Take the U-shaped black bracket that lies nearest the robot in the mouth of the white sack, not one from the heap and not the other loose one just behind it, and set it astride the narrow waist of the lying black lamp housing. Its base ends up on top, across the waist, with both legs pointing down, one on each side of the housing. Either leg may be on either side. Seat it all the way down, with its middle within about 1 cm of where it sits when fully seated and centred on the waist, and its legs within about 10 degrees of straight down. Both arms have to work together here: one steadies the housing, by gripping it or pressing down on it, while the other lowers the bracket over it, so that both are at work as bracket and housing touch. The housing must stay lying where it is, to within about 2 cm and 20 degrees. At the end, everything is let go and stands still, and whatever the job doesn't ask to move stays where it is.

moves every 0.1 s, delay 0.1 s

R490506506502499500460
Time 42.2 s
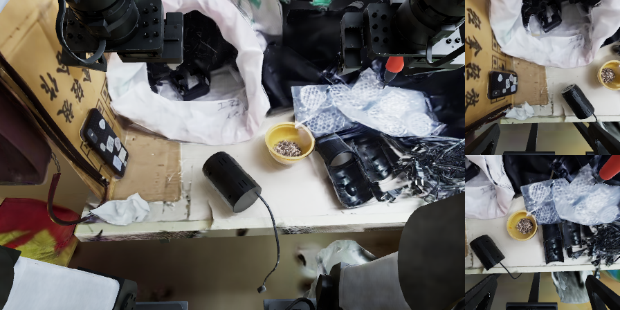C552 R550567342497590544600503501094 L467566341498588547600500503095

R480512513505498500460
R470516519508498500460
R467513522512499500466
R469508525514500500475
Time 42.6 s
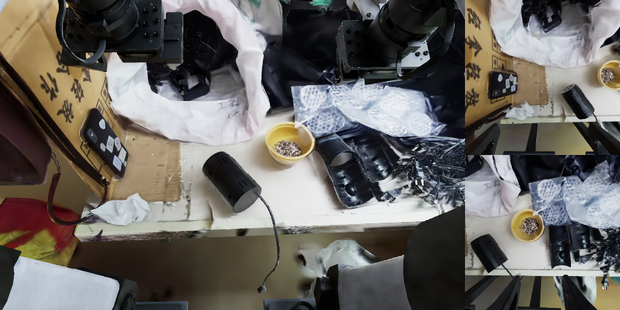C552 R542576345494590544600503507029 L467566341498588547600500503095

R470506528515501501492
R471507530515501501500
R470507530516501501500
R470507530516501502500
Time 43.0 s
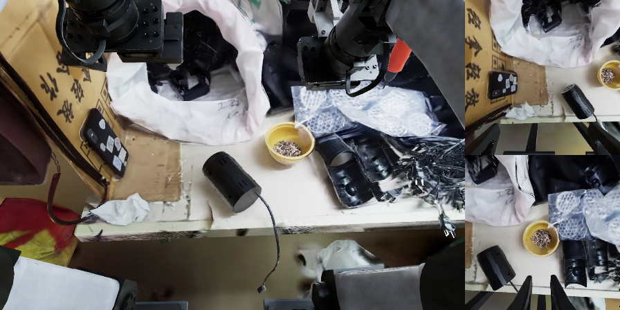C552 R531583351493586550599502511021 L467566341498588547600500503095

R469505530517501502500
R469504531517501502500
R468505532517501502500
R468507533516502502500
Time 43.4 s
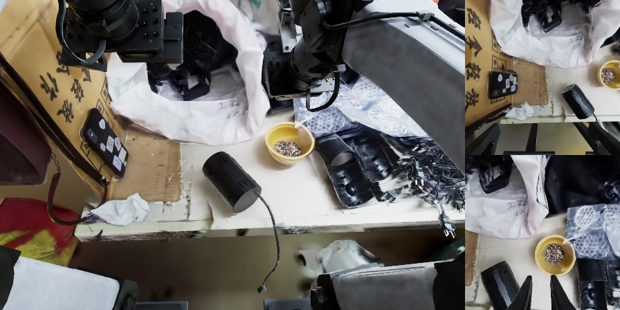C552 R520589358491580559599500514021 L467566341498588547600500503095

R468510534515502502500
R468511534515502503500
R468510533516501503500
R468509533516501503500
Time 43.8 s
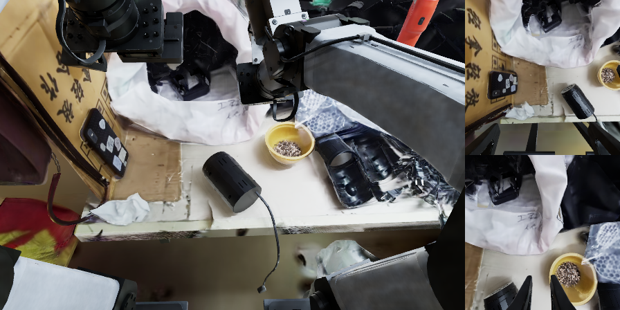C552 R510597365490574566599499516021 L467566341498588547600500503095

R468508534516501504500
R467508534516501504500
R469507533516501504500
R468507533516499504500
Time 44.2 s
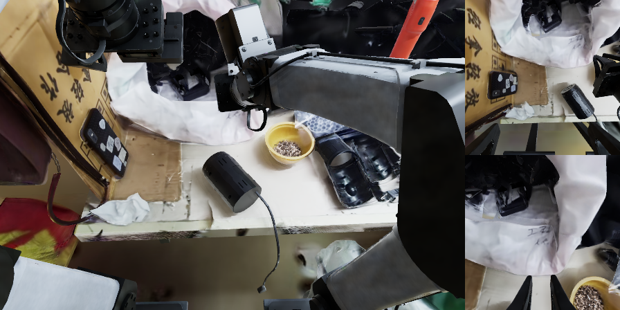C552 R500604373488568573598498518021 L467566341498588547600500503095

R469507534515498505500
R471505533515498504500
R471505534514495504500
R470504535514492504500
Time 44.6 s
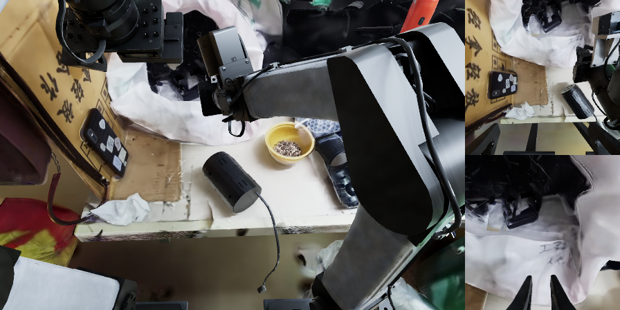C552 R492611381485561578598498521021 L467566341498588547600500503095

R473501533513492504500
R473495533512490504500
R475488533512490505500
R476484531512490505500
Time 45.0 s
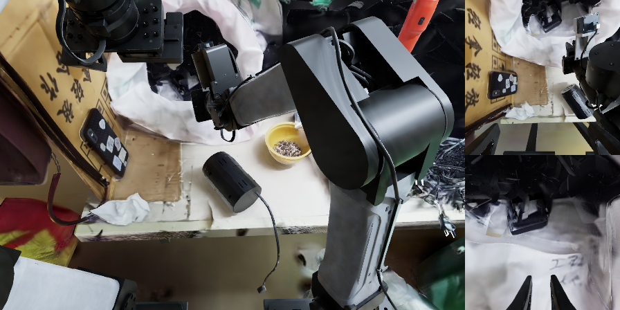C552 R486618388479557579596497528021 L467566341498588547600500503095

R480487527511491504500
R485488519508493503500
R486489516507493503500
R487488516507494503500
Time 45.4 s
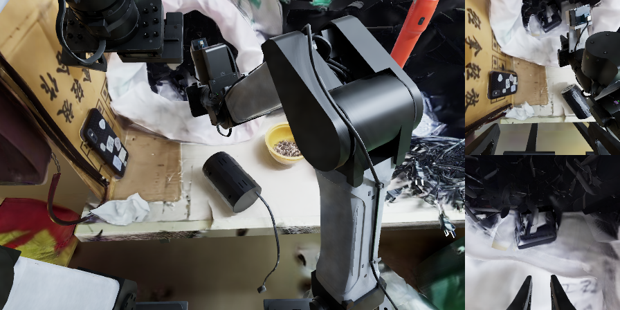C552 R483619393473553580594497534021 L467566341498588547600500503095

R488489517506494503500
R489492516506495503500
R489492515506495503500
R489492514506495503500
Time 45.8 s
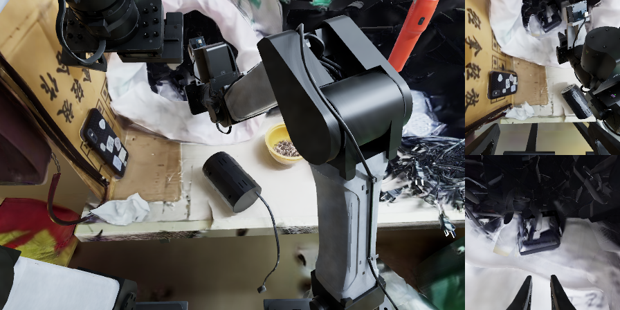C552 R481619395470551580593497537021 L467566341498588547600500503095

R489491514505495502500
R491489512505496502500
R493488510505497502500
R494489508504498502500
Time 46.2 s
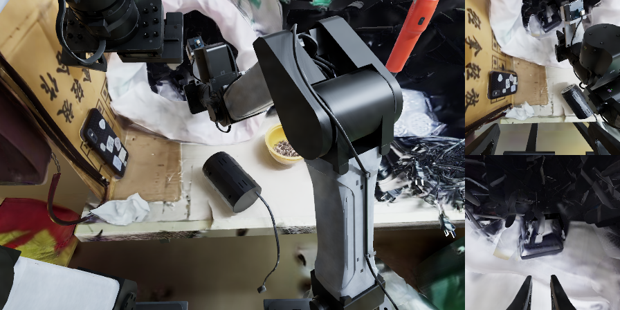C552 R480620397467550580592497539021 L467566341498588547600500503095

R494490507504498502500
R494490507504498503500
R495490507504498503500
R495491507503499502500
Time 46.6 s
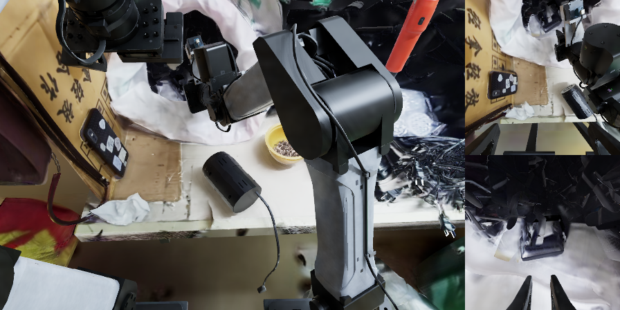C552 R479619398466549581591497540021 L467566341498588547600500503095

R497494505
R498497502
hold
R500502499
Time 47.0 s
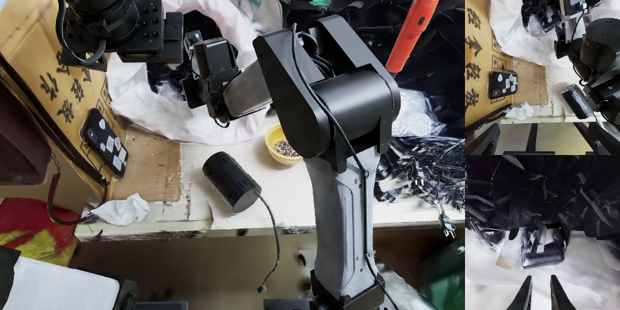C552 R478617399465546581591497541021 L467566341498588547600500503095

R500502499
R500502499
R500502499
R500502499
R501502499
R501502499
R501502499
R500502499
hold
R501502499
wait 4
R502505507501502501500
R504508514502504502500
R502507513502504502500
R503500517504505503500
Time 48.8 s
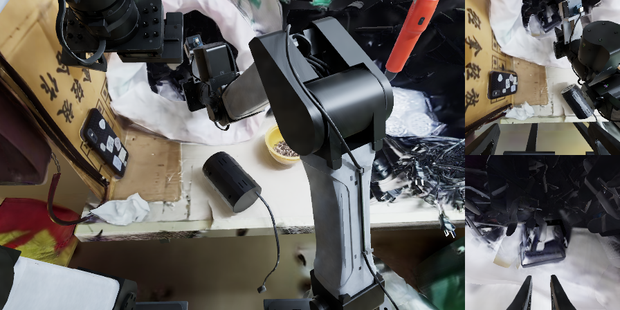C552 R479623400466549580592497540021 L467566341498588547600500503095

R502490520506506505500
R502486523507506505500
R503488519506505505500
R503490516505505504500
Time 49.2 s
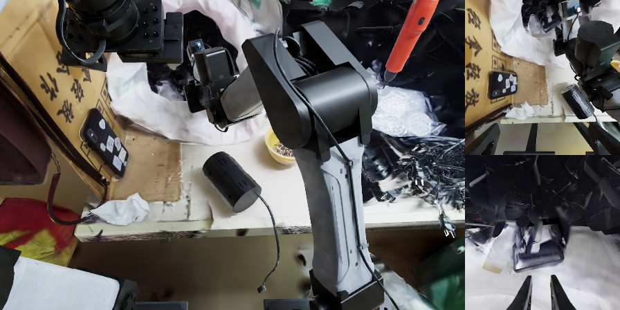C552 R479624404468546583593498537021 L467566341498588547600500503095

R503491515505505504500
R502491516505505504500
R503491516505505504500
R503491516505505504500
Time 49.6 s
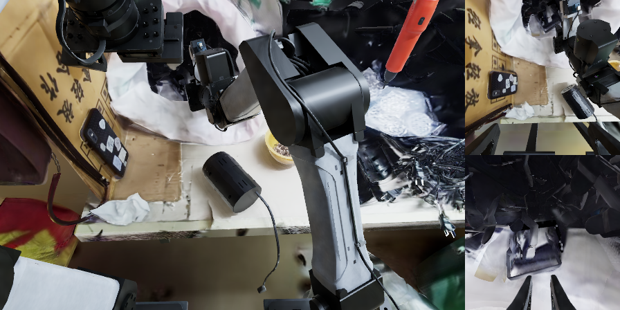C552 R480625406469545584594499535021 L467566341498588547600500503095

R503490513505504503500
R502489511504503503500
R501488508504503503500
R501488508504503503500
